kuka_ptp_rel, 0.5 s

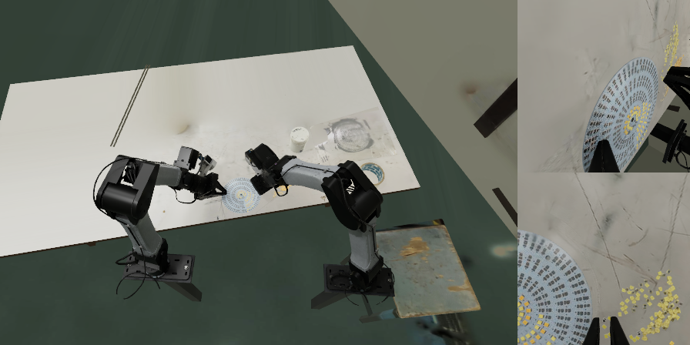R joints 47 116 73 -26 3 7, 311 8 20, 29 23 -93, 63 -77 0, 11. L joints -12 100 37 -8 43 -25, 269 139 14, 11 -71 -70, 6 -70 72, 0. Camera -182 4 1000, 48 1 -88, 6 -100 2

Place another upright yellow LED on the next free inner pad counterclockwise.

R: PTP_REL {A1 -0.10, A2 -0.37, A3 -0.24, A4 0.03, A5 -0.33, A6 -0.20}
R: GRIP(9.6)
L: GRIP(0.2)
